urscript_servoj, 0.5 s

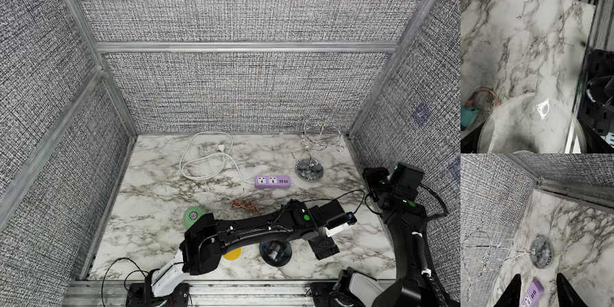R joints -24 61 49 -22 -13 52, 327 -416 229, 82 -15 -55, -55 -41 -73, 38. L joints -75 126 116 -48 1 1, 141 -230 151, 13 -51 -85, -97 -24 0, 87. Camera -122 64 893, 64 0 -77, 0 -100 0
servoj([-0.4270, 1.0703, 0.8595, -0.3788, -0.2236, 0.9117]) # right
rq_move(152) # right
servoj([-1.3062, 2.1952, 2.0326, -0.8461, 0.0119, 0.0090]) # left
rq_move(20) # left

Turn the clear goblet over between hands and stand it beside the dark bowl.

servoj([-0.4250, 1.0712, 0.8635, -0.3818, -0.2223, 0.9142]) # right
rq_move(153) # right
servoj([-1.3124, 2.1928, 2.0271, -0.8706, 0.0054, -0.0046]) # left
rq_move(0) # left
